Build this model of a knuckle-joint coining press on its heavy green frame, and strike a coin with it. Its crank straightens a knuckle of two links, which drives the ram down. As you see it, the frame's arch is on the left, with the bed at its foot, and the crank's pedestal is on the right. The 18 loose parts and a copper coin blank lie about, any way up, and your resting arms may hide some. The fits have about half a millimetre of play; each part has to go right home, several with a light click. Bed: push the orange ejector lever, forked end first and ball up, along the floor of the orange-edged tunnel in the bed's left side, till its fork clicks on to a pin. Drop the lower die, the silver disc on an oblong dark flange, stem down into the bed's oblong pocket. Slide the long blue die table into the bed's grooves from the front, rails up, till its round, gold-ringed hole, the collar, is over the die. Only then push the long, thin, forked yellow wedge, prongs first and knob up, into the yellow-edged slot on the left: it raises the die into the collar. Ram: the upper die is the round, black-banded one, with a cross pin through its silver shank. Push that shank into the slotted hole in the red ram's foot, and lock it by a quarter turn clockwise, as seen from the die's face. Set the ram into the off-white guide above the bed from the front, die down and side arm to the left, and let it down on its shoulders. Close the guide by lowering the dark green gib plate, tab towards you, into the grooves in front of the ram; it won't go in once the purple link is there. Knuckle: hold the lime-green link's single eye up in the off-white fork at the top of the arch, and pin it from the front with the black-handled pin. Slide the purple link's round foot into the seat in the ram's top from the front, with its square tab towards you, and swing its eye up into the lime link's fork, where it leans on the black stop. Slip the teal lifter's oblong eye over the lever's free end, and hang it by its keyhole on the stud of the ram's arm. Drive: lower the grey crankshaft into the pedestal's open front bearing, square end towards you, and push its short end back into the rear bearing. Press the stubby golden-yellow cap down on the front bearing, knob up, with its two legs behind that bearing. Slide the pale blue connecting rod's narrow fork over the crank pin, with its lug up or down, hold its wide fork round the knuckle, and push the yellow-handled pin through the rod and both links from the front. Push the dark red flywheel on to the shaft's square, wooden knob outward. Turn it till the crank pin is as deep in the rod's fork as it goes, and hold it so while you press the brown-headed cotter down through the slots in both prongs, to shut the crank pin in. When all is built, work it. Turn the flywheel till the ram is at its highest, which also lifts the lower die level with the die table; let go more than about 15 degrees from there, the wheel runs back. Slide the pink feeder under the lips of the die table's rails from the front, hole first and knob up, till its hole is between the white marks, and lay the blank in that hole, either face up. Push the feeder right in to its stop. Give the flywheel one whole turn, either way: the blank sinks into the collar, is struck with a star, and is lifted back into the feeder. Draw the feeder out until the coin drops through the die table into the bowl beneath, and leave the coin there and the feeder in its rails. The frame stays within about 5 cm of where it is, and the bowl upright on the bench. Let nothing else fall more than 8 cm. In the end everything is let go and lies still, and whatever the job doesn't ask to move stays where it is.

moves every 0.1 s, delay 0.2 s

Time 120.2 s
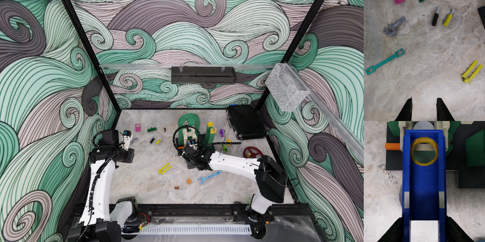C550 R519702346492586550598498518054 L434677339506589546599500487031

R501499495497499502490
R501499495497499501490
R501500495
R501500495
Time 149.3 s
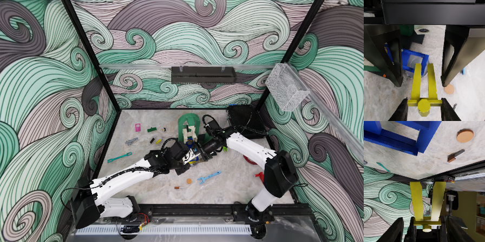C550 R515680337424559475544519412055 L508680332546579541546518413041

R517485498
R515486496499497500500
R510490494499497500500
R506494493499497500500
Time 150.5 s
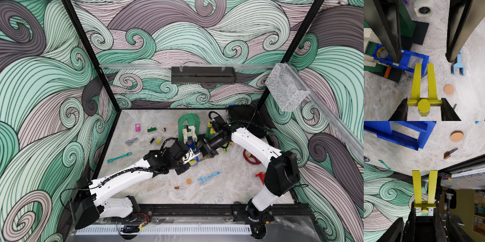C550 R521675338424559473546518413055 L508679332546579541546518413041

hold
hold
hold
hold
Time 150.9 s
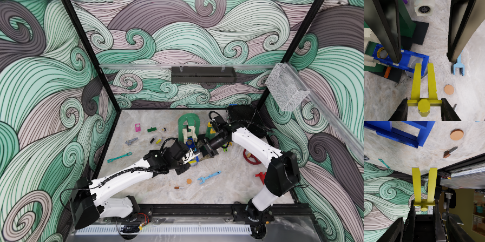C550 R521675337424559473546519413055 L508679332546579541546518413041

R513495505504500500500 L486498502499502499490
R525489510507499499500 L471494504498504498490
R532489512513498498500 L460498508498507496490
R532493508517496497500 L457507508497511495490
R526501501515494496500 L467516502496514497490
R526506502518494494500 L475522504498520495490
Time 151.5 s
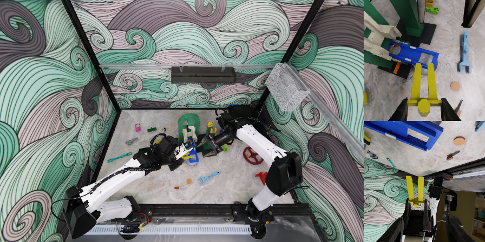C550 R528670342423560480545529415055 L497675338551575542549515414041

R528511504520494492500 L480523508501524491490
R522512503516495493500 L489517505502521492490
R523514503516495492500 L496515512503521487490
R525516504517494491500 L502515517504522483490
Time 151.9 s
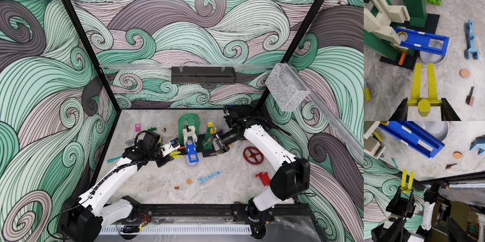C550 R536668343424565489549544424055 L484682343557574535543510410041

R522517504513495491500 L500515516503517484490
R525515505516495490500 L498514517502514483490
R527516505518494489500 L501508515502513481490
R532516505521493487500 L499508517501511480490
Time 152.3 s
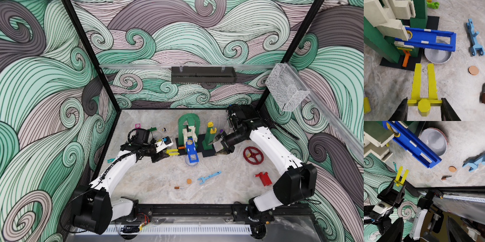C550 R541669345428569496554552434055 L482687349569566528533505406041

R534515506523492486500 L496508517501509482490
R534515507524491485500 L498503512502509483490
R535517507523491484500 L499500511503508484490
R536517508523490483500 L499498510504507485490
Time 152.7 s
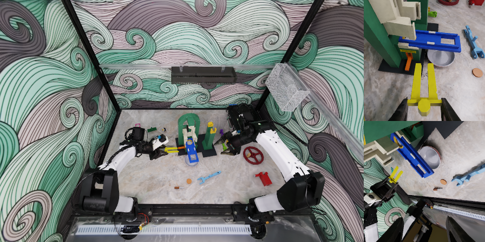C550 R551670345434575507562560449055 L479692355579556523529498404041

R537516508522490482500 L498499510503506486490
R537515507522490480500 L498501509503505487490
R537515506521490479500 L497502509503505488490
R538514504520489478500 L497504508503505489490
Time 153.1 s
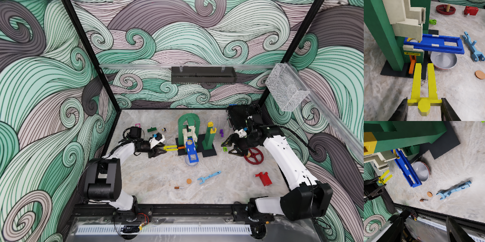C550 R561671346443580519573560468055 L477693359585548522527496404041

R539514505519490478500 L496505508503505489490
R540514504518490477500 L496506508503505489490
R539514503517489476500 L497508507503505489490
R539513502515489475500 L498508506504505489490
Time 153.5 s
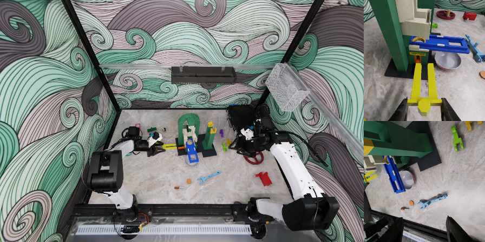C550 R571672345455584531585551486055 L475696363589542521525495403041

R540512501514489474500 L498509505504505489490
R540512500512490474500 L499510505504504490490
R540512498511490473500 L500510506504504491490
R529510500507493480500 L501506503503504492490
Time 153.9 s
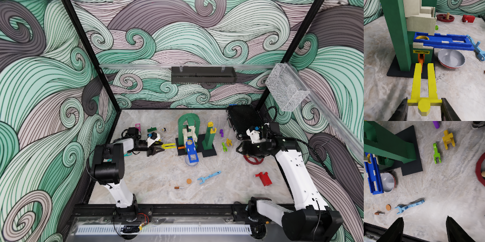C550 R582673344469586540594533501055 L473700365591536520523496403041

R527510500506493481500 L503506503503504492490
R525509501504494482500 L504507502503504492490
R522510501503496485500 L504507500502503493490
R521508500503496486500 L505507499501503494490
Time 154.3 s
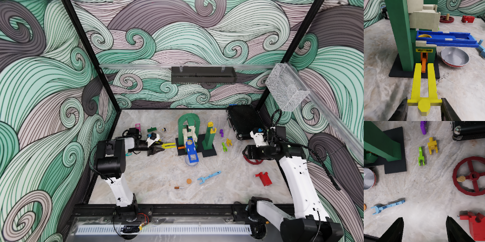C550 R589674342480587545598517510055 L474703368593532519521498402041

R520509500502497487500 L506505499502503494490
R517509501501498489500 L506505497500503494490
R512508503500499492500 L507507497499503494490
R509508504500500494500 L509507496498503494490
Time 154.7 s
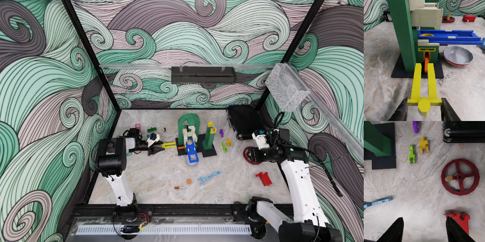C550 R593674340487587547599507515055 L474704369593531520520502402041

R508508505500501496500 L511507495498503494490
R507508505500501496500 L512506494497503494490
R507507505500501497500 L512506492496503494490
R505506504 L511507491495502494490
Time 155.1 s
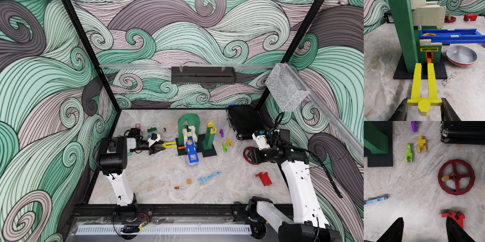C550 R594674340489588547599504516055 L475705371593530520519504402041

R503503504 L509507489495502494490
R502503503 L507507489495502495490
R501502501 L505506490495503495490
L505505490495503495490
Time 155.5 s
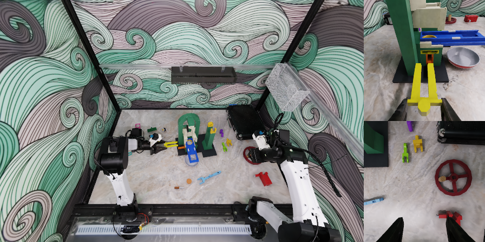C550 R595676341491588547599502516055 L477705371594529520520504402041

L505506489495503495490
L505505490495503495490
L504505490496502496490
L503503492497502498490
